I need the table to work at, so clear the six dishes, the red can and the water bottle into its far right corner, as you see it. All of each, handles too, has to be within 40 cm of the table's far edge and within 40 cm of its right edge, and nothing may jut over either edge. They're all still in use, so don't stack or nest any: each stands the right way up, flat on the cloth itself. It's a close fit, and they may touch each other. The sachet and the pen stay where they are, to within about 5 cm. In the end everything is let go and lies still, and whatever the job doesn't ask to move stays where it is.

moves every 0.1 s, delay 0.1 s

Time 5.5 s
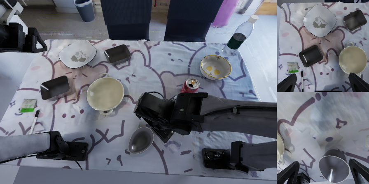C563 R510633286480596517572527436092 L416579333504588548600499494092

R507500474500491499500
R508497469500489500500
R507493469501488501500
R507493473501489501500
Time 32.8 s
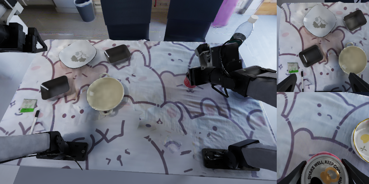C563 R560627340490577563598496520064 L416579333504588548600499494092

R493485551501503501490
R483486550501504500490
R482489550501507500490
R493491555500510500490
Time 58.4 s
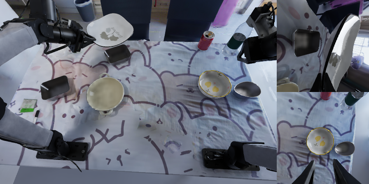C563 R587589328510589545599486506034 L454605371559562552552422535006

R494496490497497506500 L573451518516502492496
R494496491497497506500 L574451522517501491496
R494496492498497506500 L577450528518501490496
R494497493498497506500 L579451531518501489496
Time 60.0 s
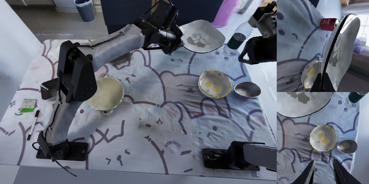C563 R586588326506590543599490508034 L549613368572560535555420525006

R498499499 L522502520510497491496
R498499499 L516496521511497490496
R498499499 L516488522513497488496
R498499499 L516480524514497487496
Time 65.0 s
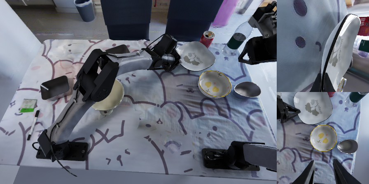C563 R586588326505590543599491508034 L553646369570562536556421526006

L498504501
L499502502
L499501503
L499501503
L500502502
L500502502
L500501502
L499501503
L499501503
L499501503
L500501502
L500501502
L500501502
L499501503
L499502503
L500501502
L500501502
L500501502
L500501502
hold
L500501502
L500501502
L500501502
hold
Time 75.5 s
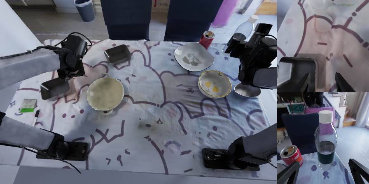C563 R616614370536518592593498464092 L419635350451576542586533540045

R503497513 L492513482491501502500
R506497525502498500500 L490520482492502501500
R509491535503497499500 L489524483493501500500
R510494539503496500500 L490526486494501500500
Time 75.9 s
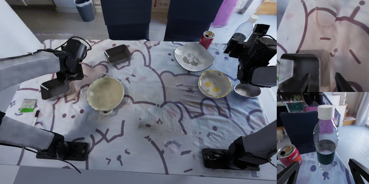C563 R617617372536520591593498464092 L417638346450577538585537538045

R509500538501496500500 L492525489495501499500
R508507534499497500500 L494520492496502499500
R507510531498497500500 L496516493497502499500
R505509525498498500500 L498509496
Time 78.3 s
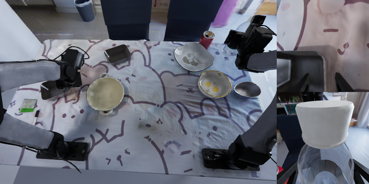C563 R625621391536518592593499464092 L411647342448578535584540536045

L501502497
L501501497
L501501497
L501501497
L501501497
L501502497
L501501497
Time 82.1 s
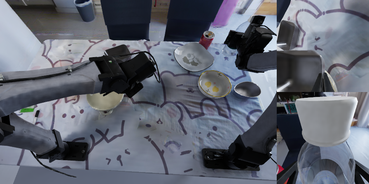C563 R625621391536518592593498464092 L494625326510582556560540431003

L598482494504537491498
L599483493504536491498
L600485491503535492498
L596486490503532492498
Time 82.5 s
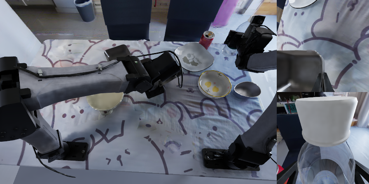C563 R625621391536518592593498464092 L519625323529583549533539414003

L592487489502530492498
L582490488502526492498
L573492488502523493498
L555504488501519494498
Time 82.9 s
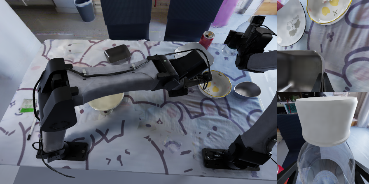C563 R625621391536518592593498464092 L543627322543581539511539408003

L542513489501516495498
L529517491501513495498
L527514495502510493498
L525506496502508491498
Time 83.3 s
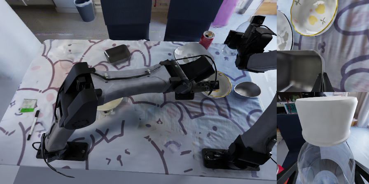C563 R625621391536518592593498464092 L550634320546583533498538407003

L521505496502505492498
L519501497501504492498
L518498497501503493498
L518496497501503493498
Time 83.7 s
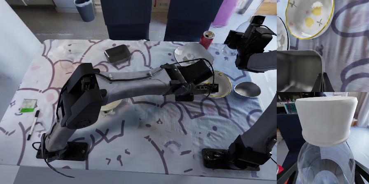C563 R625621391536518592593498464092 L552638320548582532496538408003

L517495497501503493498
L517495497501503493498
L516495497501503494498
L516495497501503494498
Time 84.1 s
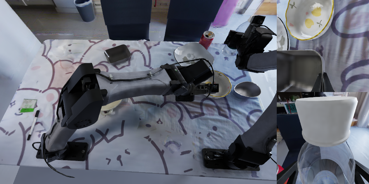C563 R625621391536518592593498464092 L552638320549582532495538408003

L515495497501502494498
L515495497501502494498
L515495497501502494498
L515495497501502494498
L515495497501502494498
L515495497501502494498
L514495497501502494498
L511496496500502496498
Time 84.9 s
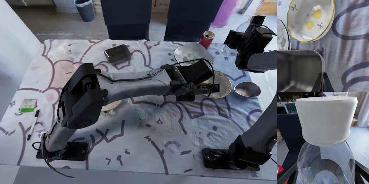C563 R625621391536518592593498464092 L554638320550580532496539408003

L508496497500502497498
L505497498
L504497499
L504497500
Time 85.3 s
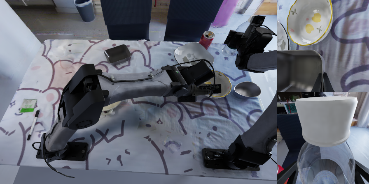C563 R625621391536518592593498464092 L555637319552579531495539408003

L504497500
L503497500
L503497500
L503497500
L503497500
L503497500
L503502499
L503507498
L502514497
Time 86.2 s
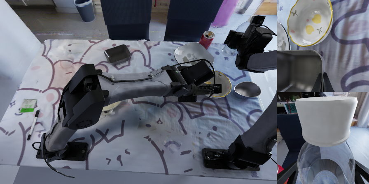C563 R625621391536518592593498464092 L555637319553579531495539408003

L501520495499501499498
L501521496
L502518497
L504512498
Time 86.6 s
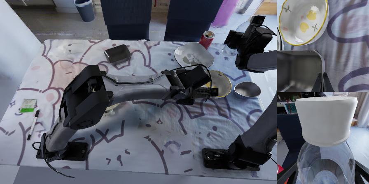C563 R625621391536518592593498464092 L555643318553579530495538408003

L504508499
L504506499
L503506499
L502506498
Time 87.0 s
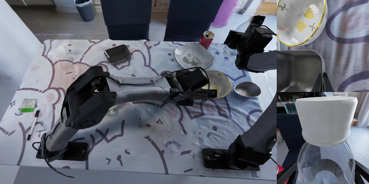C563 R625621391536518592593498464092 L556646318554579530495539408003

L501506498
L500505498
L500503498
L500502498
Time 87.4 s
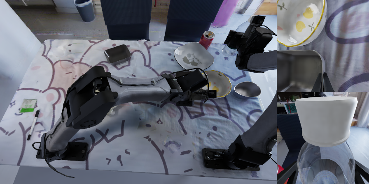C563 R625621391536518592593498464092 L556647318554578530495539408003

L501502498
L501502498
L500502498
L500502498
L500502498
L500502498
L500502498
L500501498
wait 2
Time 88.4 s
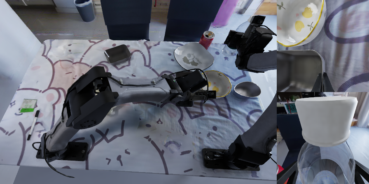C563 R625621391536518592593498464092 L556648318554579530495539408003

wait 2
R500500500500501500495 L500500499500500500532
R500500500500501500495 L500500499500500500532
R499500500500501500494 L500500499500500500521
R499500500500500500494 L498501499
R499500500500500500494 L498502500
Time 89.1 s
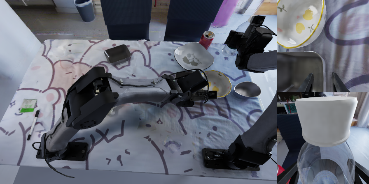C563 R625621391536518592593498464085 L556647318555578530495539408034

R499500500500500500494 L497502500
R499500500500500500494 L497502499
R499500500500500500494 L497502500
R499500500500500500494 L497502499
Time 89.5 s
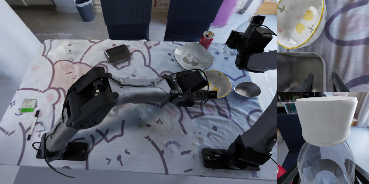C563 R625621391536518592593498464076 L557647318556577530495539408034

R499500500500500500494 L497502499
R499500500500500500494 L497502499
R499500500500500500494 L497502499
R499500500500500500494 L497502499
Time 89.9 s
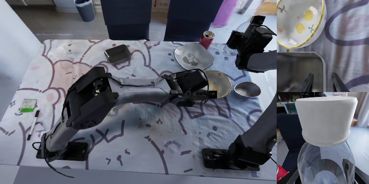C563 R625621391536518592593498464067 L557647318556577530495539408034

R499500500500500500494 L497502499
R499500500500500500494 L497502499
R499500500500500500494 L497502500
R499500500500500500495 L497502500
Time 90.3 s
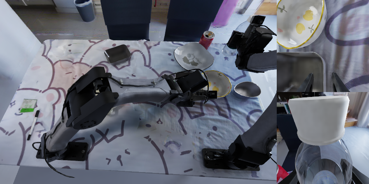C563 R625621391536518592593498464062 L557647318556577530495539408034

R500500500500501500495 L497502500
R500488500501501500507 L497493498
R500476499502501499500 L497484497
R501451497504500499500 L497458495500501499500
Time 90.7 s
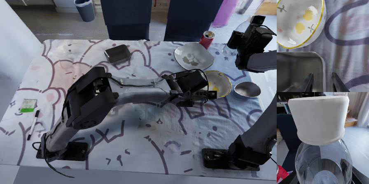C563 R625621391536518592593498464061 L556647318555578530495539408034

R500426496506500498500 L498430492501501497500
R498408496506498498500 L495416493502501495500
R495406496505497498500 L492408494502500493500
R485426497500494500500 L469425499500497495500
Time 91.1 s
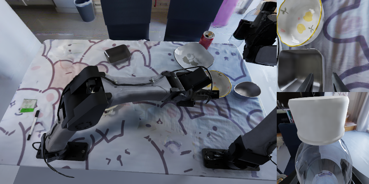C563 R625602392536511593593499464061 L555639316554579529493538408034

R474448498496492501500 L448448503497494499500
R455468502493490501500 L429461504495490501500
R437476506493489501500 L420465509493487501500
R423481509494489501500 L418460511493485500500
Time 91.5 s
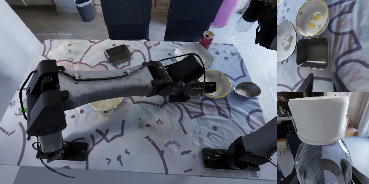C563 R619583393531509595595499469061 L541624314554578530497537407034

R422482508496491500500 L421455510493484498500
R426487508497493500500 L422454506492483497500
R429492510497494500500 L421458503491482498500
R429501513497494500500 L420462502490481499500
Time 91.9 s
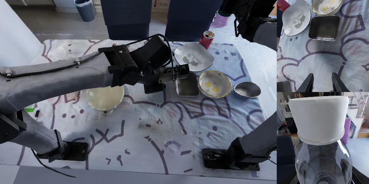C563 R591578398516511598599499484061 L518612319551579535513533406034

R429513517496494501500 L420465501489480500500
R435530518493495501500 L420468499488479500500
R441537518492495500500 L420470498488478500500
R456543515493497500500 L421470496487477499500
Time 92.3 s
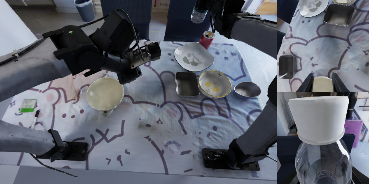C563 R566579403505511599600498495061 L496600323545580539533525409034

R466546513494498500500 L422467495488476498500
R481552509495499500500 L424463496489474497500
R490554507498499501500 L426459495490473496500
R497547504 L427462494491472495500
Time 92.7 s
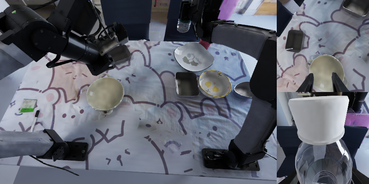C563 R555593407501518598600496500061 L474592327535584542557516419034

R498543501500499502500 L427466493491471495500
R498531501 L433472491492472495500
R498520500 L439475491493473495500
R498512500 L448480489494477495500
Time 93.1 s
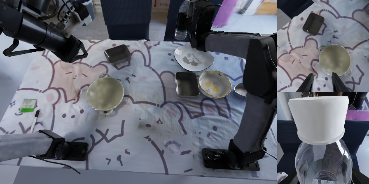C563 R555605408501519598600496500061 L452584331524586546580509440034

R498511499 L454483490495479495500
R498513498 L465486490497483496500
R498515498 L473489491498487497500
R498516498497498501500 L482490491498490497500
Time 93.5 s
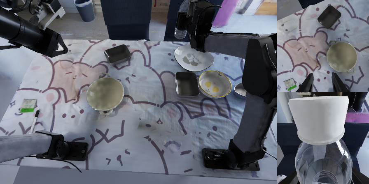C563 R555604408501516599600497500061 L438582333516587547591505459034

R498516498497498501500 L485490492499492497500
R498516498497499501500 L490490492500494497500
R498516498497499501500 L494491492500496498500
R498516498497499501500 L497491491
